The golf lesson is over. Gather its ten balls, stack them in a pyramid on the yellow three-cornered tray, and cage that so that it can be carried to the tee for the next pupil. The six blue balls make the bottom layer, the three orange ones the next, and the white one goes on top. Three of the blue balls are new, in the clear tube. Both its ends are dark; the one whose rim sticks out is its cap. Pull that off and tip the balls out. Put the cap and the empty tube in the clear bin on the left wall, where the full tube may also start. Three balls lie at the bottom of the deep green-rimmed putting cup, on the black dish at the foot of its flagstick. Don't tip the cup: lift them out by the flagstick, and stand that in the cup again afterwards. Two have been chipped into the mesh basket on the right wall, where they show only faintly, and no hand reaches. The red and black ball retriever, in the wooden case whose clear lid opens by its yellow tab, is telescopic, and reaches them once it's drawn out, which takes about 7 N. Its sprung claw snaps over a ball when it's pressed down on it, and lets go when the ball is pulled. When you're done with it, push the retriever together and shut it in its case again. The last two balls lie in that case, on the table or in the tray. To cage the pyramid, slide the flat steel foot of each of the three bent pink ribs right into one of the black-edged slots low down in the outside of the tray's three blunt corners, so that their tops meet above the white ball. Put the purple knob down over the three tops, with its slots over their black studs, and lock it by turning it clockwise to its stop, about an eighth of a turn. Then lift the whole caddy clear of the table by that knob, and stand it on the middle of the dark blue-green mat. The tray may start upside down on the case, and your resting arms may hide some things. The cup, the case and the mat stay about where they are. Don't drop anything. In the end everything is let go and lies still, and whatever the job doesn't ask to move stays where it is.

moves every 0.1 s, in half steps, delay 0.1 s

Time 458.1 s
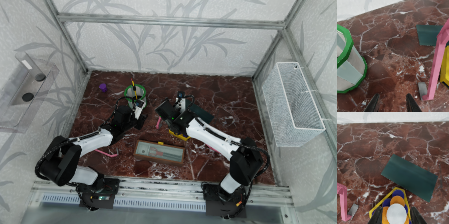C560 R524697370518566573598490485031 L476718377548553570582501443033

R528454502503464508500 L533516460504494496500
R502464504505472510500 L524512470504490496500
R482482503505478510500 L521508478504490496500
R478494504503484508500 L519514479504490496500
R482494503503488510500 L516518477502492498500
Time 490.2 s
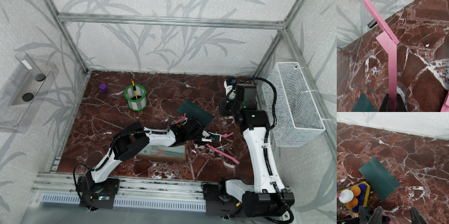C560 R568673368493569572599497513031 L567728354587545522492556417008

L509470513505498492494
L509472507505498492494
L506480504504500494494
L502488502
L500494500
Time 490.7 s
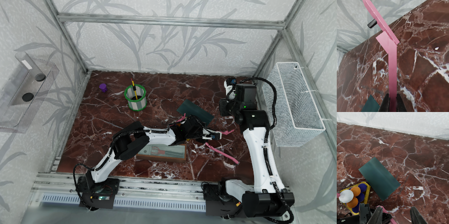C560 R568673368493569572599497513031 L568725356588541524495558419008

L500496498
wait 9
L490492499501500486494
L482488497502500474494
L480490495502500476494
L482482497502500472494
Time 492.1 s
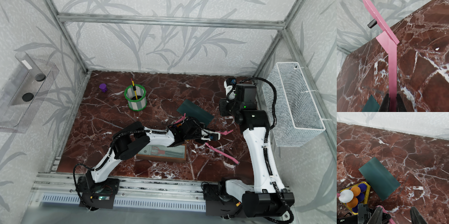C560 R568673368493569572599497513031 L565726355591534524499559420008

L488470499504500466494
L484476497502502466494
L484486497502502466494
L484494497500502468494
L482508495500502470494
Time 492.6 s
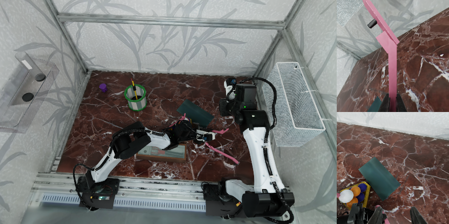C560 R568673368493569572599497513031 L563721356596514526512561422008

L485522493497502482494
L489524493495502490494
L494516494496502494494
L494516496
L492526497
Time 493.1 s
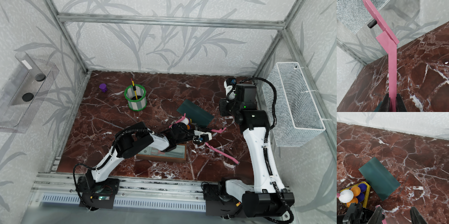C560 R568673368493569572599497513031 L562720355597507525516561423008

L492530497494502502494
L492532497494500504494
L496526498494500504494
L498512498
L500506498
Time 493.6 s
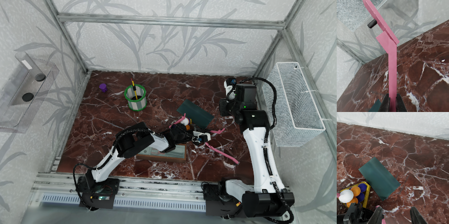C560 R568673368493569572599497513031 L562723355597508525515559421008

L500506500
L500506500
L500506500
L500506500
L500506500
L500506500
L500506500
L500506500
L500506500
R514512475492490505500 L500494500
R527524452483480509500 L500482500
R524524448482478507500 L500480500
R511526431479468512500 L502466500
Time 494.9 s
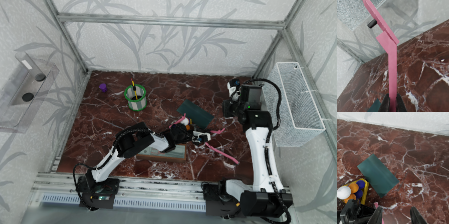C560 R574676365491573568599500513031 L561723355596509525515559420008

R500528420477460516500 L506450500
R499522428481466515500 L506444500
R491522426481466517500 L512428499504500494494
R479520429481466519500 L516420499506500494494
R481520429481468521500 L518414499506500494494
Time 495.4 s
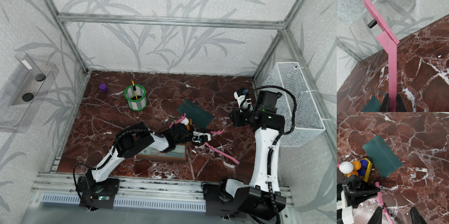C560 R578681354477579556596509527031 L561725355596513524513558419008

R480516445485474519500 L518412499505500492494
R477516456487474517500 L516412499507500489494
R475514462489476517500 L514412499507500487494
R477516466489480517500 L512412499509500487494
R480514467491482515500 L512412499509500485494
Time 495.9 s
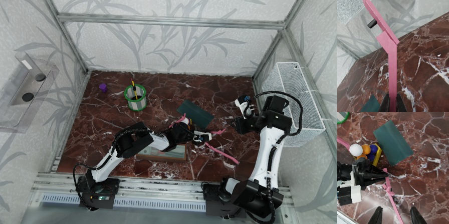C560 R578685348466581548592517536031 L562725355596516524511557419008

R478514470491484515500 L514412499509500485494
R480512469491486515500 L512416501509500485494
R480512471491488515500 L508438499507500489494
R482512471491488517500 L504472498
R480508475493490515500 L502502496
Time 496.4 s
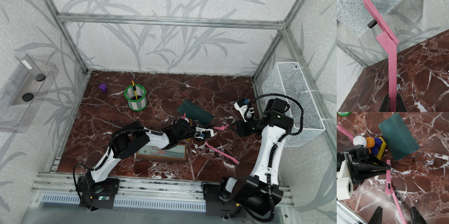C560 R578688345461582543589521540031 L564712356597507524515559421008

R480502479495492514500 L500516498
R479498483495492512500 L500516500
R481496485497494512500 L498516500
R481496485497496512500 L498516500
R483494485497496510500 L498514500
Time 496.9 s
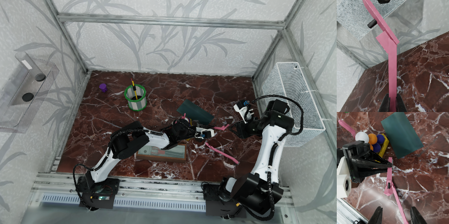C560 R578689344459582541588523542031 L564712355597508524515560421008

R485496487497498508500 L498514500
R489496491496498506500 L500514500
R494498494 L498514500
L498514500
L498512500
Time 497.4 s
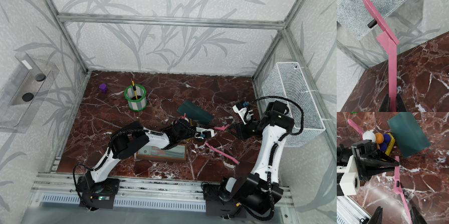C560 R575689342455581538586528543031 L564712355597508524515560421008

L500512500
R502498502 L498512500
L498512500
R502498502 L498510500
L498506500
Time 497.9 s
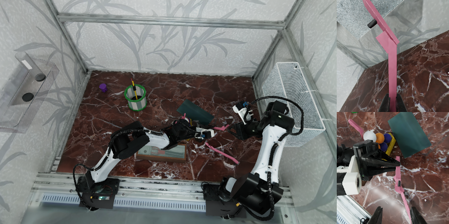C560 R575689342455580538586528543031 L564713355597508524515560421008

L500504500
hold
R502498502
hold
hold
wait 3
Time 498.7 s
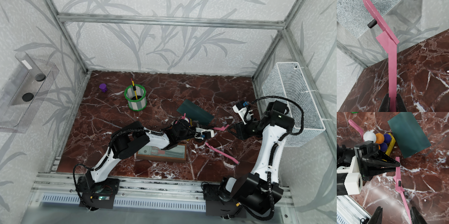C560 R576688342455580539586528543031 L564714355597509524514559421008

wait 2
R495518510500504498500
R489536517500508498500
R483548521500508498500
R481550521500508496500
R491530519502508496500
R495526518504506496500
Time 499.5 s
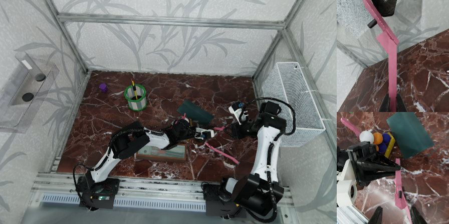C560 R572695345455581538587529541031 L564714355597509524514559421008

R495524516504506496500
R489528513
R493522509
R495518508
R495518508
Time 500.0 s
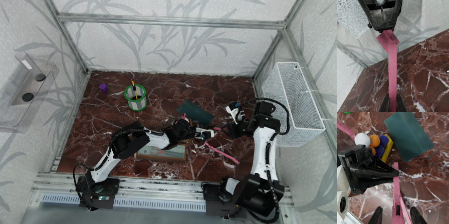C560 R571698347456581540588528539031 L564714355597509524514559421008

R492522507
R492522507
R492522507
R494518504
R496514502
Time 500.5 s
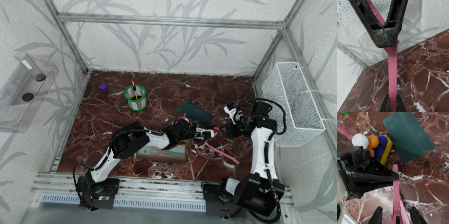C560 R570701348456581540588528539031 L564714355597509524514559421008

R498510500
R498510498
R498510498
R498510496
R498508496
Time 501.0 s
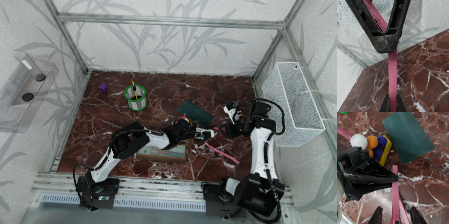C560 R570702348457581540588527539031 L564714355597509524514559421008

R500502500
hold
hold
hold
hold
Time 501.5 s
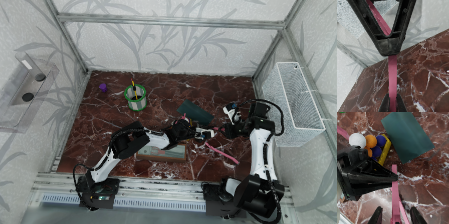C560 R570702348458581541588526539031 L564714355597509524514559421008

hold
R500500498500498500468
R500500498500498500468
R500500498500500500488
R500500500500500500489
R500500500500500500489
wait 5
L500500500500500500523
L500500500500500500523
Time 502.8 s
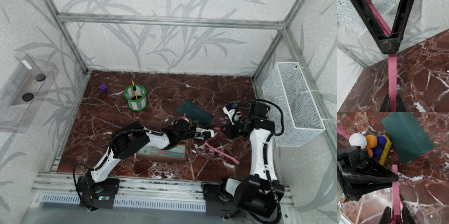C560 R570702348458581540588527539011 L564714355597509524514559421021

L500500500500500500518
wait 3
L479492491
L459486485
L432480477498496500500
L416454476500490494500
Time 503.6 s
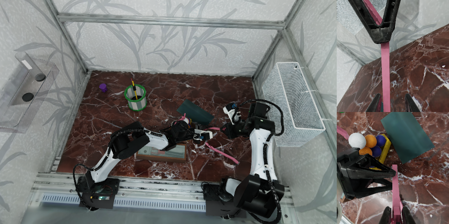C560 R570702348458581540588527538011 L557718352596514525512558419030

L437438482503492490500
L433434491503484486500
L426444497501478486500
L405456495497472490500
L430456501499478490500
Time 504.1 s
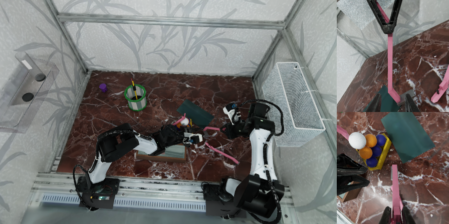C560 R570702348458581540588527538011 L544714350594514533519558421030

R498500500500508496490 L430452509501478486500
R496502500499516490490 L425454513499476484500
R496506500499524486490 L405462513497474486500
R502506500499524488490 L427460513499480486500
R510508503497530486490 L426456525499480484500
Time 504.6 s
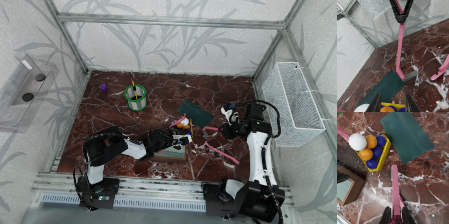C560 R567702348463582543591523535011 L531711349589512543530556423030

R512510505497532484490 L420460532499482484500
R508512505499536482490 L402470533495480484500
R512508505499530484490 L426470525497486486500
R517506507501534484490 L430468525497488484500
R517504511501536482490 L428470529497490484500
